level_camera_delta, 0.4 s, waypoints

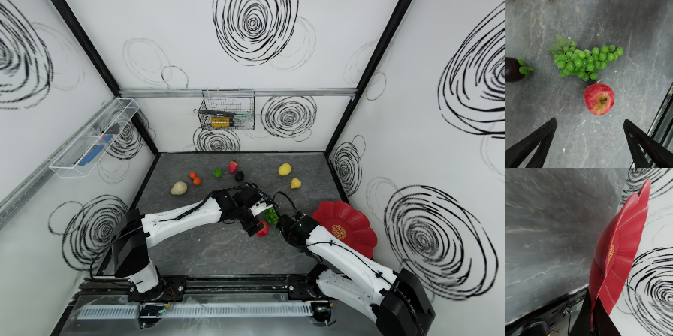R 278 686 206, 66 71 27, 66 -71 26, 4. L 11 679 284, 39 90 17, 45 -3 -89, 89. Camera 799, 0 77 64, 100 0 0

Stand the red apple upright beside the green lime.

R500494497499501500496 L506486477503493496501
